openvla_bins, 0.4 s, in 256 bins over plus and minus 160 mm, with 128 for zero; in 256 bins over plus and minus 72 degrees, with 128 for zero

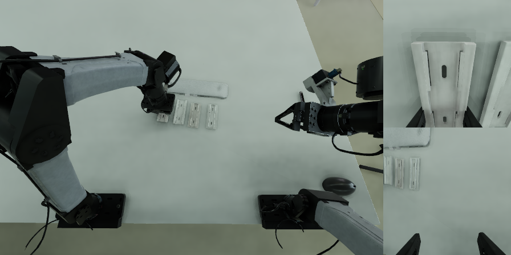R 269 -17 434, -35 1 94, 93 15 35, 65. L -110 -60 611, 0 36 93, 99 13 -6, 40. Camera 564, 0 -36 -93

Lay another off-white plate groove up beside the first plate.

128 128 128 128 128 128 177 128 128 128 128 128 128 76
